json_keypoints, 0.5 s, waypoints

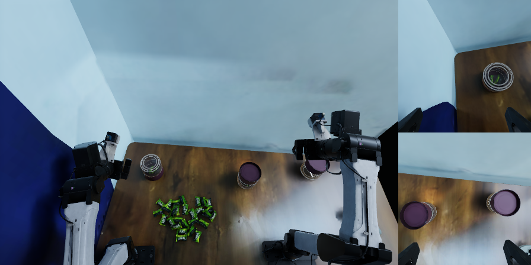R 277 -352 303, 48 0 -88, -1 -100 0, 95. L 284 330 270, 72 -1 -69, -20 -96 -19, 95. Camera -92 46 959, 57 -2 -82, -4 -100 0
{"right": {"points": [219.2, -351.8, 408.7, 277.1, -295.0, 303.3, 276.5, -409.6, 303.6]}, "left": {"points": [197.7, 330.8, 353.4, 273.1, 274.6, 259.3, 295.8, 384.7, 281.6]}}

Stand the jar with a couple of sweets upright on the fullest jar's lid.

{"left": {"points": [237.9, 275.3, 332.5, 264.4, 253.1, 204.1, 331.7, 330.1, 255.8]}}
